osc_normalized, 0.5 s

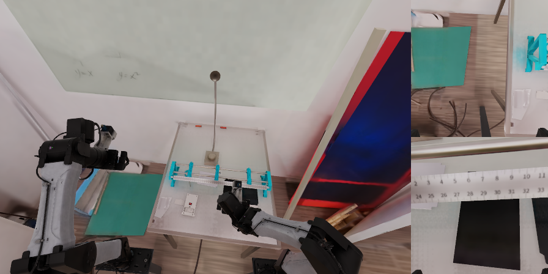R 261 -118 59, 68 5 -73, -4 -99 -11, 95. L 273 354 313, 45 -2 -89, 0 -100 2, 95. Camera -64 -4 883, 65 3 -76, 7 -100 2

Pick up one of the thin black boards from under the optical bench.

[-0.002, 0.001, 0.003, 0.000, 0.000, 0.000, -1.00, 0.000, 0.000, 0.000, 0.000, 0.000, 0.000, -1.00]
